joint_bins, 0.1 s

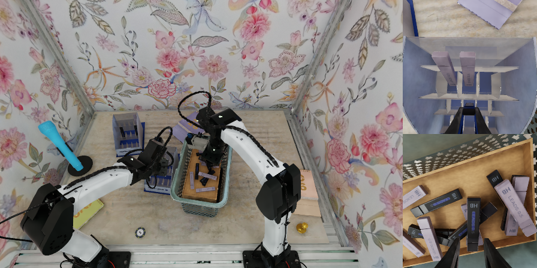R joints 32 108 109 -85 -4 -31, 307 -97 188, 5 11 -99, 89 -45 -1, 28. L joints -35 90 59 -27 -16 -22, 344 119 107, 59 -7 -81, -14 -99 -1, 13. Camera -123 -61 884, 63 0 -78, 0 -100 -1

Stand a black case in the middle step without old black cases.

128 128 128 128 128 128 19 128 128 128 128 128 128 69
